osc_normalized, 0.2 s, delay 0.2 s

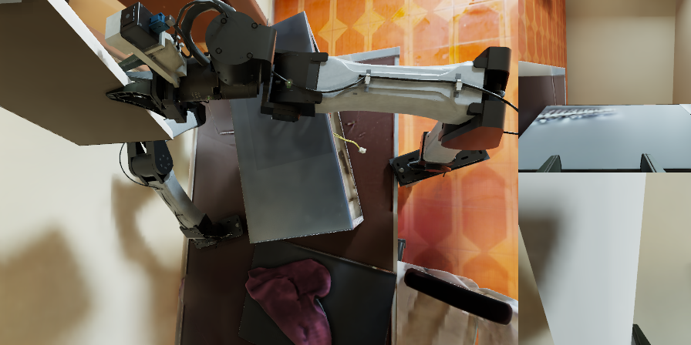R 182 80 599, 22 89 41, 97 -21 -7, 31. L 436 69 149, -2 -100 0, 0 0 100, 55. Camera -75 -175 842, 24 34 -91, -28 -87 -40

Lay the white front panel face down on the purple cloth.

[-0.108, 0.033, -0.029, -0.025, 0.064, 0.031, 1.00, 0.000, 0.000, 0.000, 0.000, 0.000, 0.000, -0.21]
